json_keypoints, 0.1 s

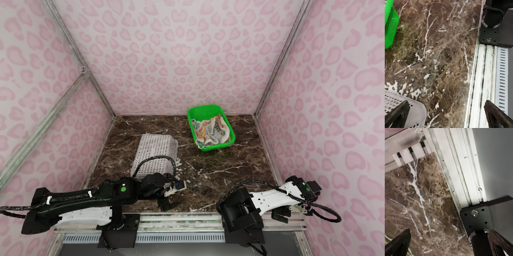R 41 -442 120, 2 -6 -100, -93 36 -4, 96. L 93 10 186, 20 -67 -72, -97 -21 -8, 96. Camera -120 -61 904, 63 0 -78, -1 -100 0
{"right": {"points": [38.8, -435.3, 240.1, 95.2, -463.1, 122.5, -13.4, -421.6, 118.2]}, "left": {"points": [68.1, 89.6, 272.5, 36.1, -2.3, 181.6, 148.9, 21.7, 191.2]}}

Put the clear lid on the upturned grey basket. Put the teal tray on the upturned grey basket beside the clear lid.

{"right": {"points": [23.0, -436.7, 239.0, 75.5, -472.0, 121.5, -25.7, -413.8, 116.9]}, "left": {"points": [47.7, 84.8, 276.4, 1.3, 0.6, 184.0, 117.1, 6.5, 193.8]}}
